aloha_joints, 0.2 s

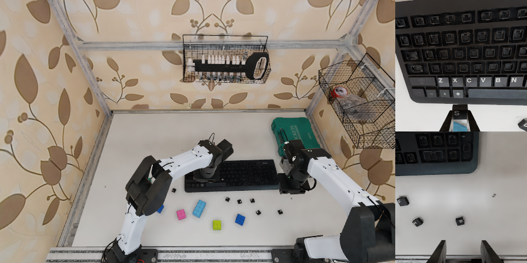R joints 6 80 57 -67 0 7, 220 -284 103, -1 1 -100, -1 -100 -1, 36. L joints -47 119 93 -63 -9 -45, 293 33 66, 12 10 -99, -2 -99 -10, 14. Camera -123 52 905, 63 1 -78, 0 -100 -1
[-0.814, 2.080, 1.628, -1.100, -0.164, -0.789, 0.15, 0.104, 1.390, 0.990, -1.173, 0.006, 0.115, 0.38]

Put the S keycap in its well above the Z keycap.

[-0.778, 2.119, 1.636, -1.065, -0.227, -0.779, 0.00, 0.104, 1.390, 0.990, -1.173, 0.006, 0.115, 0.39]
